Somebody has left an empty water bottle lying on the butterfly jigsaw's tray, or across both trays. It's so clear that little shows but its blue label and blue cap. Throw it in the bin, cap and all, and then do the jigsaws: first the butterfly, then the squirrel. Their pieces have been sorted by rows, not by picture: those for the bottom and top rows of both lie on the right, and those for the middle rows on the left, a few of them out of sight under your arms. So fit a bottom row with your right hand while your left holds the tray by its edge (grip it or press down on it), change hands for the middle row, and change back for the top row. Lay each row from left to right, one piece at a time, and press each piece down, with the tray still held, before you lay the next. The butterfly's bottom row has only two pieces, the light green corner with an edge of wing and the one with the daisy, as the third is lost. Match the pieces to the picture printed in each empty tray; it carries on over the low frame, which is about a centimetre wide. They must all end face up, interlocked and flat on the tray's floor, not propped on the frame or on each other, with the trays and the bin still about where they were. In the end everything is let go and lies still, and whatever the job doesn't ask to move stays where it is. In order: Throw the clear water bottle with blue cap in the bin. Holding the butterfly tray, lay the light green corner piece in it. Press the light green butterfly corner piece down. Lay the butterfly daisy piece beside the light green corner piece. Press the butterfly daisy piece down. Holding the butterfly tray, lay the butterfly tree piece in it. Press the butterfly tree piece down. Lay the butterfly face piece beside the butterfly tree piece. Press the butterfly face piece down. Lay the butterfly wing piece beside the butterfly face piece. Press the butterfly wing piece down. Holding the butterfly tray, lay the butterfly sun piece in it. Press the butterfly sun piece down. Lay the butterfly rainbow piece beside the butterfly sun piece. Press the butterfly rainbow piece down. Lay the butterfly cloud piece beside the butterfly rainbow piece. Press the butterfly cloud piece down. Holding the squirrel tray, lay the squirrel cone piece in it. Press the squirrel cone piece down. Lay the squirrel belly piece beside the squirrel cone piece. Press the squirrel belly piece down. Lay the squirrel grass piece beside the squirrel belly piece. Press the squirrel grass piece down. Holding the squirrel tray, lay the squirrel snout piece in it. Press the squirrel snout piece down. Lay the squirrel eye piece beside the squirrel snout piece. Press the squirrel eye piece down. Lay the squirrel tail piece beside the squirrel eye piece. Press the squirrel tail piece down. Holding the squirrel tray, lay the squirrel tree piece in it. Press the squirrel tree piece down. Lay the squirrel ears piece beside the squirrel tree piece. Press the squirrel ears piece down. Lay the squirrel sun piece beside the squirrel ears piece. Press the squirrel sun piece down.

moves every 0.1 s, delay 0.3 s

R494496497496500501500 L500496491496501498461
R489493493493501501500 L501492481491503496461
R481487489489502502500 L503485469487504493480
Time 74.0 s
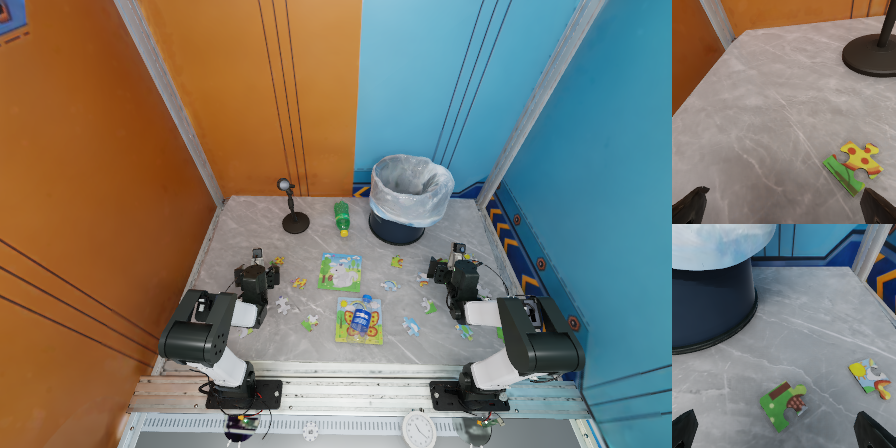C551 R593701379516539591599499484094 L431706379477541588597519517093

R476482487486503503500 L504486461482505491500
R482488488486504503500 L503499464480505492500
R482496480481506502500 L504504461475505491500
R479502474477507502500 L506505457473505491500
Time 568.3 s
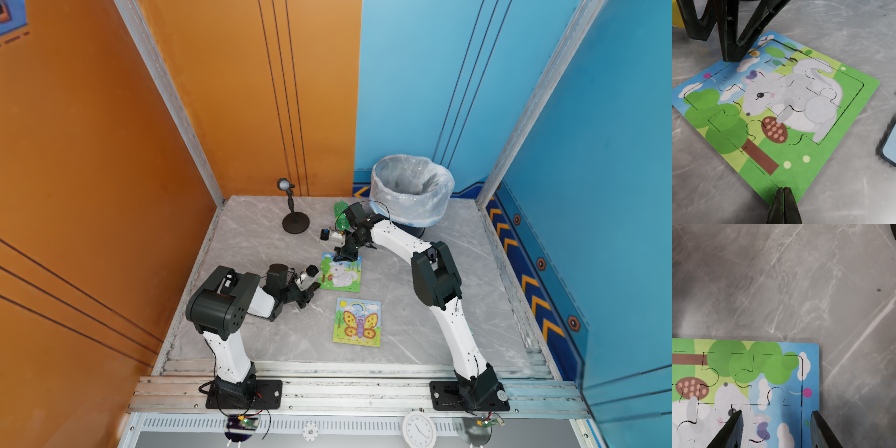C551 R499711391443582509512498599038 L485720366572551547554501416000

R502523499498501498494 L495514492493498503500
R502522500498501498494 L495514492493498503500
R503522499498501498494 L495514492493498503500
R503522499497501498494 L495514492493498503500
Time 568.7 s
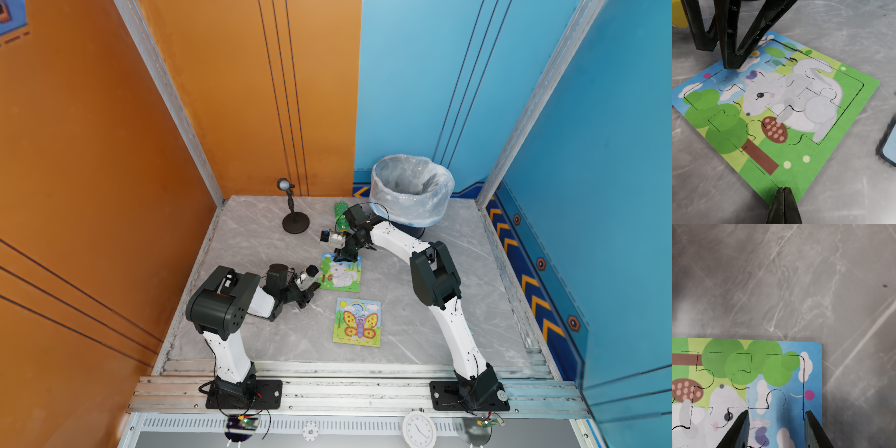C551 R499713391443582509512498599031 L485720366572551547554501416000

R503522498497501498494 L495514492493498503500
R503522498497501497494 L495514492493498503500
R504522497497501497494 L495514492493498503500
R504525497496501496494 L495514492493498503500
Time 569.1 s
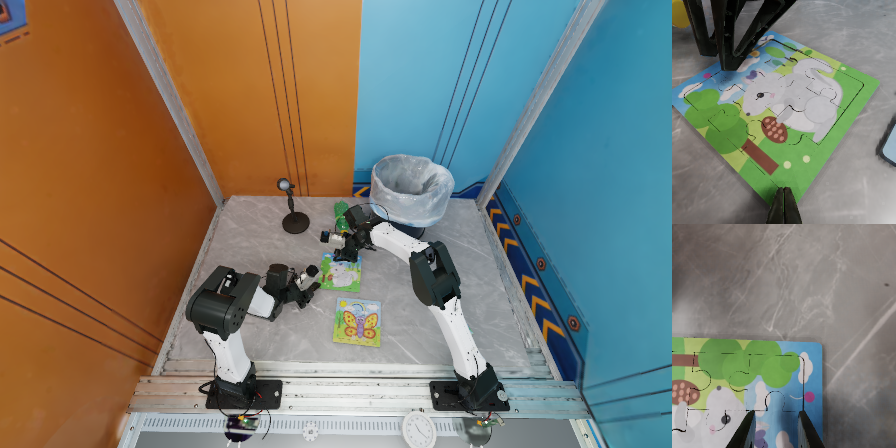C551 R499714391443582509512498599023 L485720366572551547554501416000

R504527497496501495494 L495514492493498503500
R504526497496501496494 L495514492493498503500
R505523497496501496494 L495514492493498503500
R505520497496502496495 L495514492493498503500
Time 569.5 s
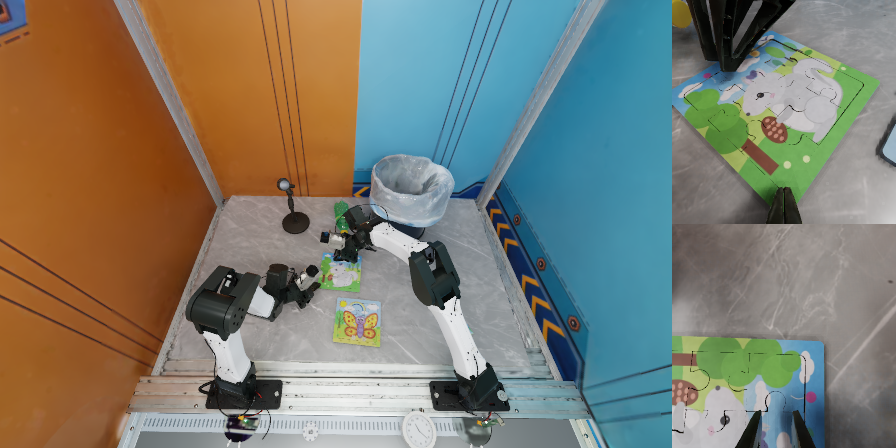C551 R499716390444583508512498599016 L485720366572551547554501416000

R505518497496501496495 L495514492493498503500
R504518497497501496495 L495514492493498503500
R504516498497501497495 L495514492493498503500
R503515499498501497500 L495514492493498503500
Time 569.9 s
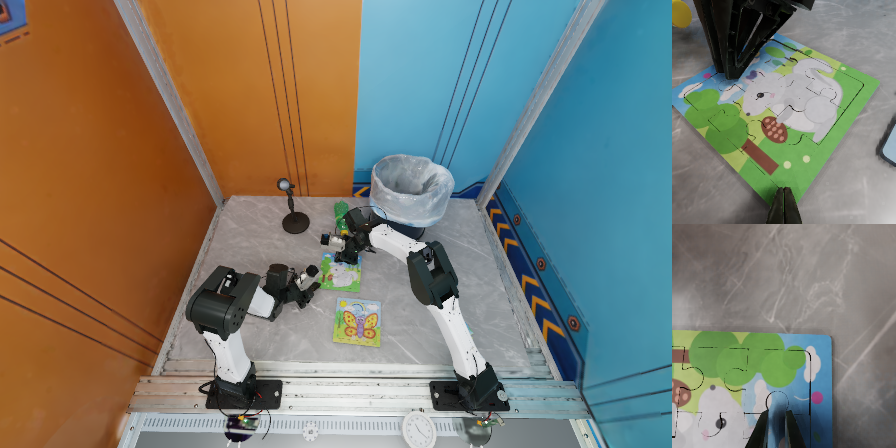C551 R499718390445584507512500599007 L485720366572551547554501416000

R503514499498501498500 L495514492493498503500
R503514499498501498500 L495514492493498503500
R503514499498501498500 L495514492493498503500
R503513498498501498500 L495514492493498503500
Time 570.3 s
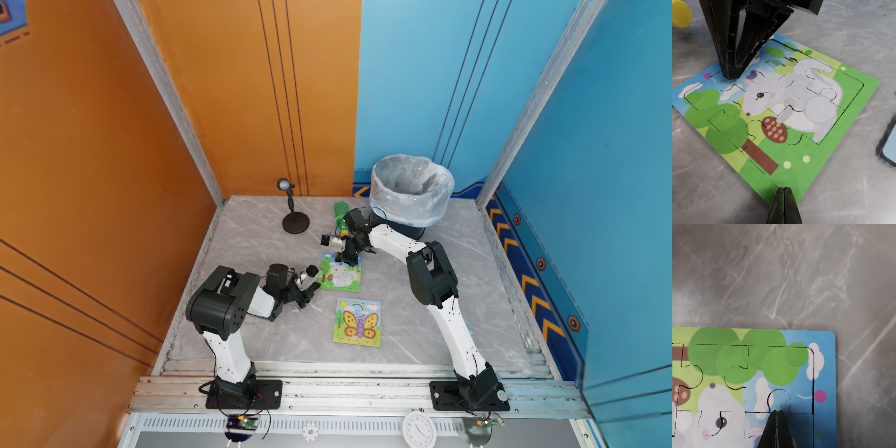C551 R500719390446584507513500599000 L485720366572551547554501416000

R502513498498501498500 L495514492493498503500
R502513498498500498500 L495514492493498503500
R503512499 L495514492493498503500
R503512498498500498500 L495514492493498503500
R503512497498500498500 L495514492493498503500
R503512497498500498500 L495514492493498503500
R503512497 L495514492493498503500
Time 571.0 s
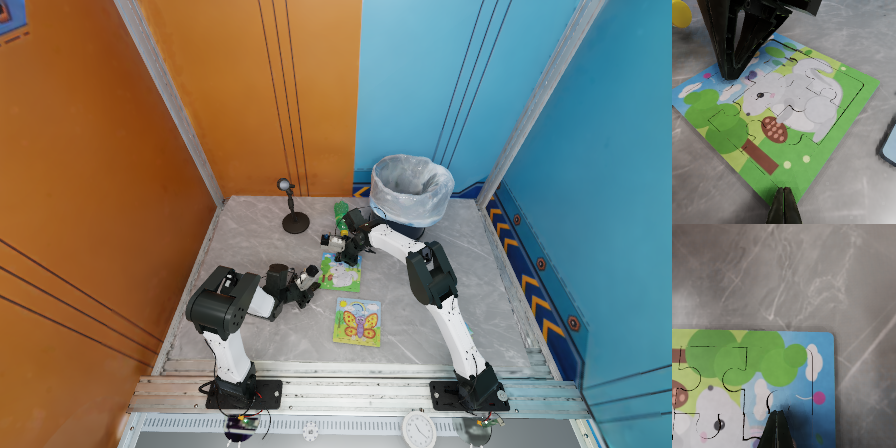C551 R499719390446584507513501599000 L485720366572551547554501416000

R503512497 L495514492493498503500
R503512497498500498500 L495514492493498503500
R501499500501500499500 L495514492493498503500
R499485503503500501500 L495514492493498503500
R497472506506500503500 L495514492493498503500
R495459509508500505500 L495514492493498503500
R495454510509500505500 L495514492493498503500
R494449510510500506500 L495514492493498503500
R494450509509500506500 L495514492493498503500
R494452507508500506500 L495514492493498503500
R494452507508499507500 L495514492493498503500
R494452506508499507500 L495514492493498503500
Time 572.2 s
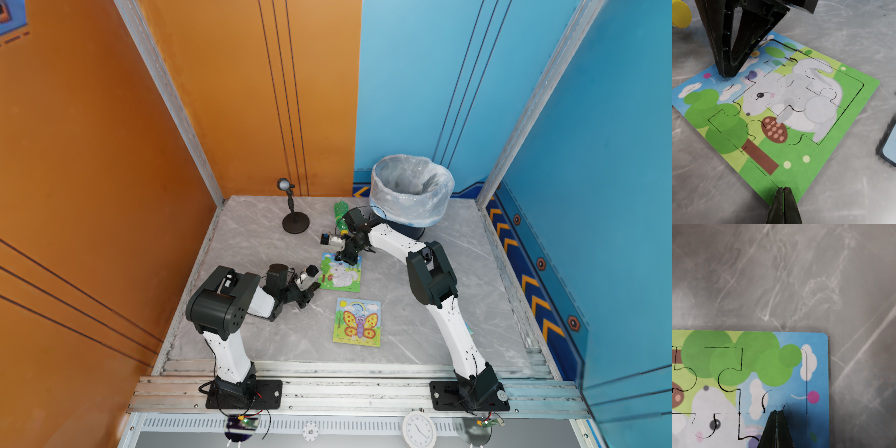C551 R500719391446584508514499599000 L485720366572551547554501416000

R493452506508499507500 L495514492493498503500
R494452506508499507500 L495514492493498503500
R502450501507501505540 L495514492493498503500
R510454494505503503540 L495514492493498503500
R523466485502507500538 L495514492493498503500
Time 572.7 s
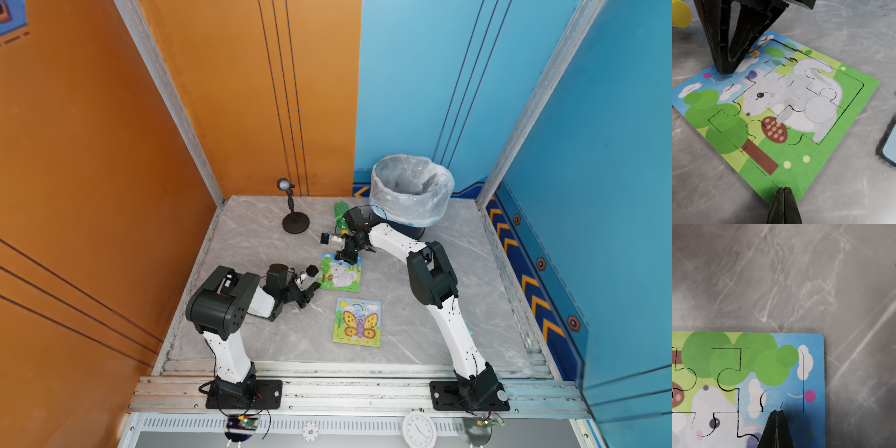C551 R499715392445583510514497599000 L485720366572551547554501416000

R534481479499510497516 L495514492493498503500
R536491482498511496509 L495514492493498503500
R538494485499512496500 L495514492493498503500
R538496485500513496500 L495514492493498503500
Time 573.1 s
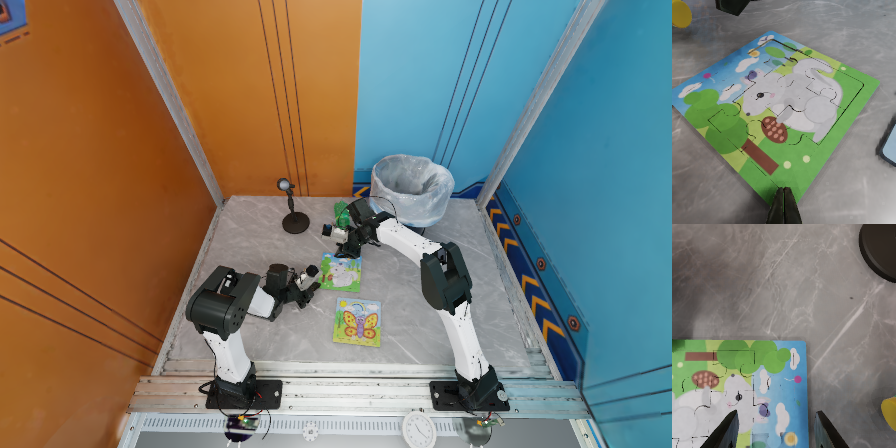C551 R503701387444581515517493598052 L485720366572551547554501416000

R541498482500513496500 L495514492493498503500
R530499489500510497500 L495514492493498503500
R530500490500510497500 L495514492493498503500
R533503488500511497500 L495514492493498503500
